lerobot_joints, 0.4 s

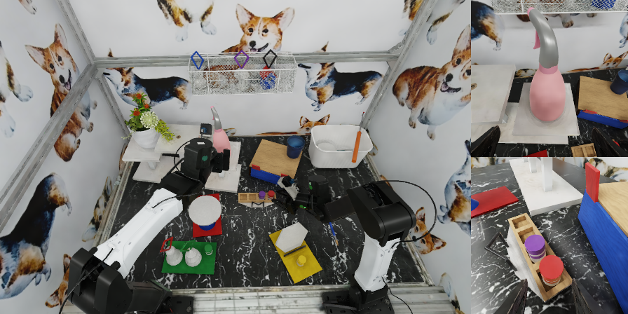R joints 13 110 38 38 -40 -23, 376 -103 42, 46 77 -43, 85 -52 -1, 46. L joints -29 78 69 -15 -17 -8, 401 137 304, 91 -16 -39, -18 -98 0, 90. Camera -129 67 884, 65 -1 -76, -3 -100 -1
{"right_j1.pos": 13.2, "right_j2.pos": 109.9, "right_j3.pos": 38.5, "right_j4.pos": 37.5, "right_j5.pos": -40.2, "right_j6.pos": -22.6, "right_grip.pos": 50, "left_j1.pos": -28.8, "left_j2.pos": 78.2, "left_j3.pos": 68.7, "left_j4.pos": -14.5, "left_j5.pos": -17.2, "left_j6.pos": -7.9, "left_grip.pos": 99}

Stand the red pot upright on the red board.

{"right_j1.pos": 15.7, "right_j2.pos": 114.1, "right_j3.pos": 42.0, "right_j4.pos": 40.4, "right_j5.pos": -38.3, "right_j6.pos": -20.8, "right_grip.pos": 50, "left_j1.pos": -28.8, "left_j2.pos": 78.2, "left_j3.pos": 68.7, "left_j4.pos": -14.5, "left_j5.pos": -17.2, "left_j6.pos": -7.9, "left_grip.pos": 99}
